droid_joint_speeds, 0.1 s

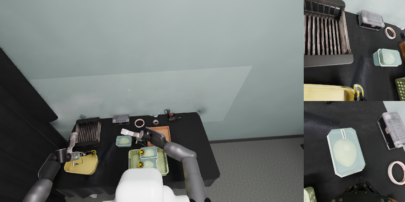R joints 68 4 -85 -58 37 37 18, 561 132 101, 40 49 -77, 91 -31 28, 0. L joints -26 86 44 -88 -99 43 -11, 433 445 125, 51 -34 -79, -2 -92 39, 2. Camera -86 -53 1283, 67 0 -75, -4 -100 -3

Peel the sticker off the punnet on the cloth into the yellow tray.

[0.07, 0.14, -0.17, -0.14, -0.17, -0.13, 0.07, 1.00, 0.23, -0.13, 0.22, 0.37, 0.33, -0.41, -0.50, 1.00]
